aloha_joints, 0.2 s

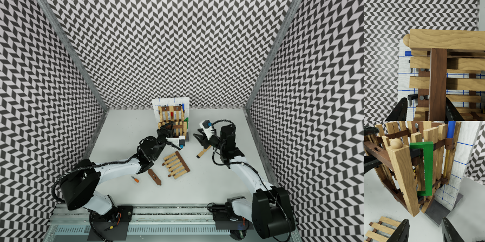R joints 11 70 40 12 -36 -10, 345 -137 225, 64 72 -27, 74 -67 -2, 35. L joints -47 90 47 47 -21 92, 364 -1 269, 89 -44 3, 3 -2 -100, 38. Camera -113 -59 887, 63 1 -77, 0 -100 -1
[-0.822, 1.574, 0.820, 0.821, -0.368, 1.598, 0.41, 0.188, 1.227, 0.695, 0.205, -0.635, -0.178, 0.38]

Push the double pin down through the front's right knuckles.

[-0.848, 1.552, 0.788, 0.801, -0.397, 1.604, 0.41, 0.188, 1.227, 0.695, 0.205, -0.635, -0.176, 0.39]
